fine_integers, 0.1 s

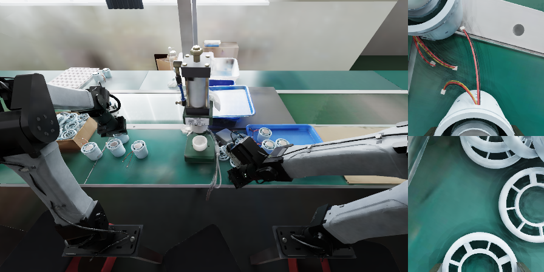R 215 -114 14, 38 21 -90, 50 -86 1, 56. L 405 403 47, 31 7 -95, 26 -97 1, 54. Camera -79 11 565, 67 0 -74, 1 -100 0
21520,-11388,1443,-28559,-7751,-6547,5591,40481,40290,4682,-30428,-4049,-4944,5408

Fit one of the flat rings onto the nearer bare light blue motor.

21528,-11375,1531,-28594,-7864,-6514,4716,40521,40399,5094,-30421,-4063,-4978,4254
